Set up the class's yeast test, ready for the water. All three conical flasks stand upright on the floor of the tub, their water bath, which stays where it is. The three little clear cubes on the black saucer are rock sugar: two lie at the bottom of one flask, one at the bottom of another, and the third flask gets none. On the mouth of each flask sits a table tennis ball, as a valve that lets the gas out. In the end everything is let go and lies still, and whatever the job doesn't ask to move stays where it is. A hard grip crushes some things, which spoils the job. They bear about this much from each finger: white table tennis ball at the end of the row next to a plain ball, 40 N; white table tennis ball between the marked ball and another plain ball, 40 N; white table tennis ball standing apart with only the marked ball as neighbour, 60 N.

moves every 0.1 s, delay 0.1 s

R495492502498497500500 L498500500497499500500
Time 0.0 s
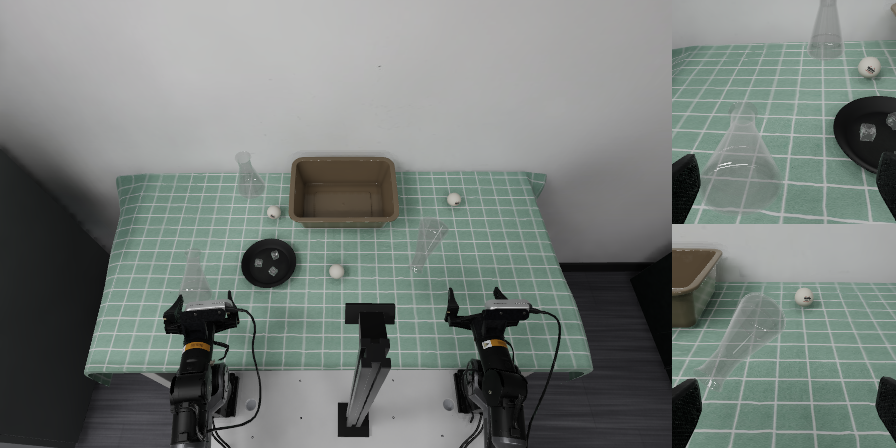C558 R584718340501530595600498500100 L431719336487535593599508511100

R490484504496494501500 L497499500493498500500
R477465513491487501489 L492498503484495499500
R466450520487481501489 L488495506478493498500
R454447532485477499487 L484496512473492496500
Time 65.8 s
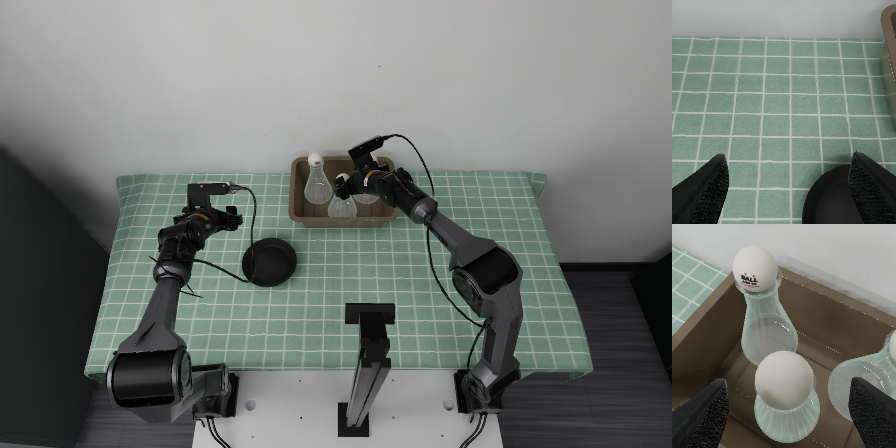C558 R514701408462567563585499552069 L436702382501570571600498500068

R524477456
R520487464
R512496478
R506501488
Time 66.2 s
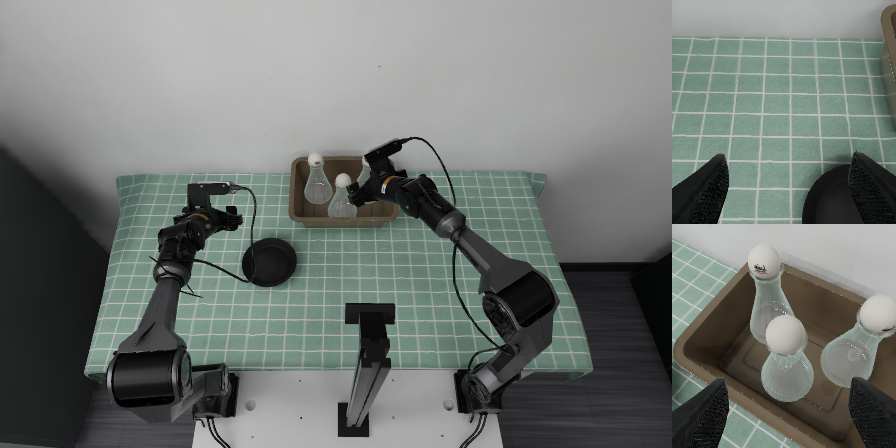C558 R521694397462567563585499552069 L436702382501570571600498500068

R502503494
R501503495
R501503495
R501503496
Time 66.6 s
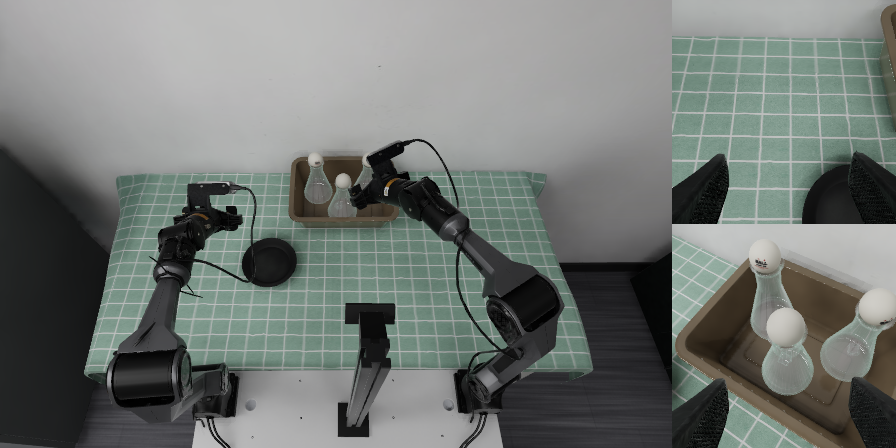C558 R521694396462568563585499552069 L436702382501570571600498500068

R501501496
R500500498
hold
hold
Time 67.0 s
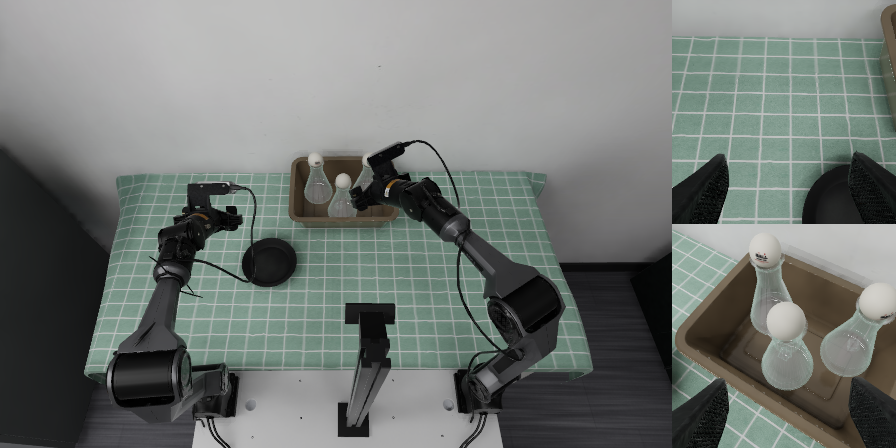C558 R522694395462568562585499553069 L436702382501570571600498500068

hold
hold
hold
hold
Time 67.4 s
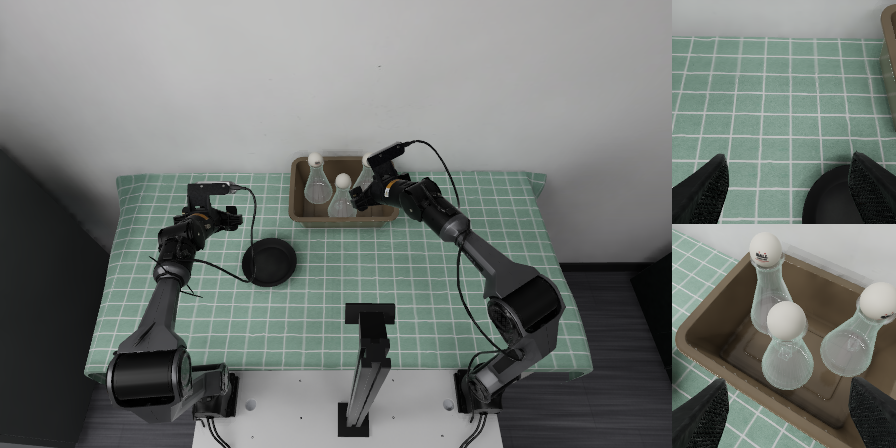C558 R522694395462568562585499553069 L436702382501570571600498500068

hold
hold
hold
hold
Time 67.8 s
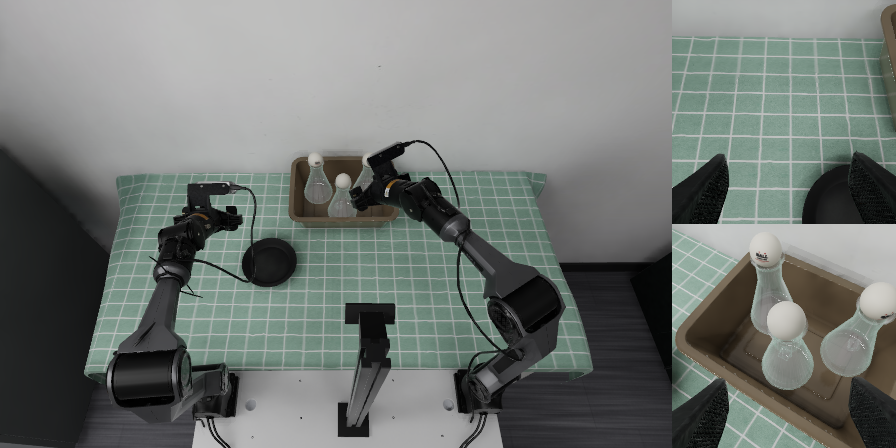C558 R522694395462568562585499553069 L436702382501570571600498500068

hold
hold
hold
hold
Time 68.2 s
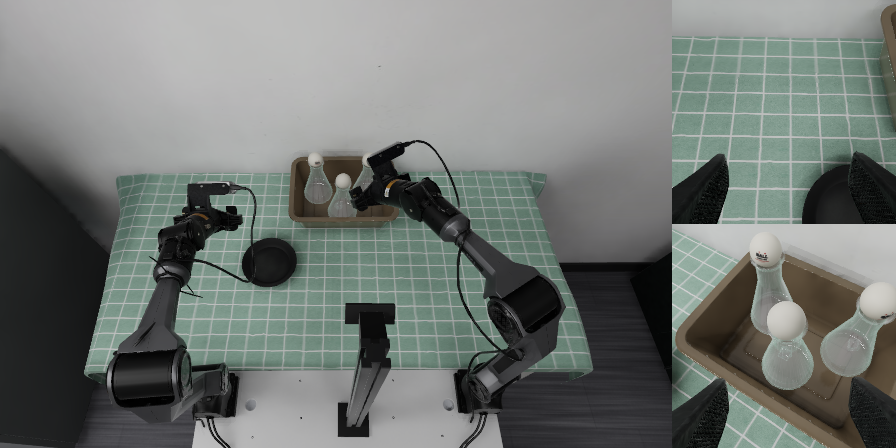C558 R522694395462568562585499553069 L436702382501570571600498500068

done
